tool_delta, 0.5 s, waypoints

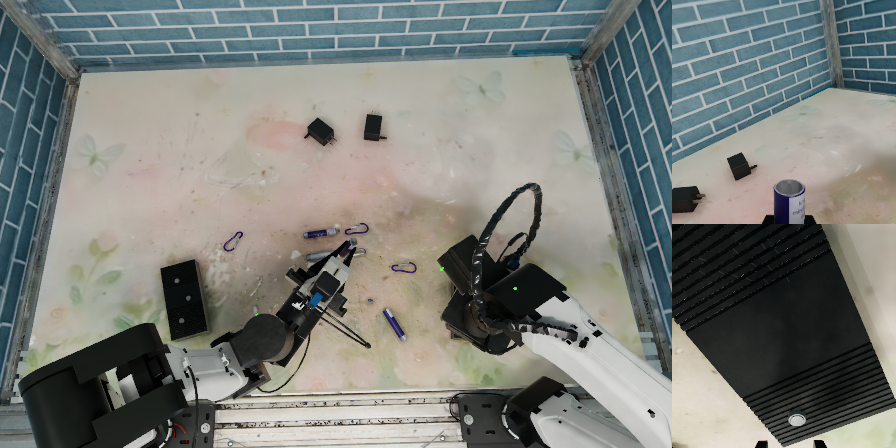R 206 773 99, 0 100 0, 84 0 -55, 19. L 6 663 200, 59 -6 81, 80 21 -57, 12. Camera 828, -1 94 34, 100 2 0

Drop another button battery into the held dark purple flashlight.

R499503516499500500501 L500500500500500500488
